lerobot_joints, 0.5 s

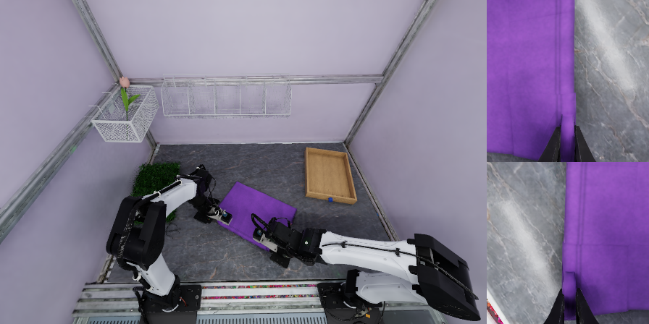R joints 62 80 40 -29 1 -2, 140 -53 32, 19 30 -93, 89 -46 3, 11. L joints -15 101 63 -55 22 106, 260 168 36, -15 -35 -92, -87 48 -4, 11. Camera -51 57 790, 64 -1 -77, -2 -100 0
{"right_j1.pos": 62.2, "right_j2.pos": 80.1, "right_j3.pos": 39.6, "right_j4.pos": -28.7, "right_j5.pos": 1.5, "right_j6.pos": -2.3, "right_grip.pos": 12, "left_j1.pos": -14.8, "left_j2.pos": 101.4, "left_j3.pos": 62.8, "left_j4.pos": -54.6, "left_j5.pos": 22.0, "left_j6.pos": 105.6, "left_grip.pos": 12}

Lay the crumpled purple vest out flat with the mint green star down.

{"right_j1.pos": 50.4, "right_j2.pos": 74.1, "right_j3.pos": 62.8, "right_j4.pos": -49.3, "right_j5.pos": 7.7, "right_j6.pos": -29.1, "right_grip.pos": 0, "left_j1.pos": -13.9, "left_j2.pos": 87.1, "left_j3.pos": 75.5, "left_j4.pos": -60.8, "left_j5.pos": 22.2, "left_j6.pos": 95.0, "left_grip.pos": 0}
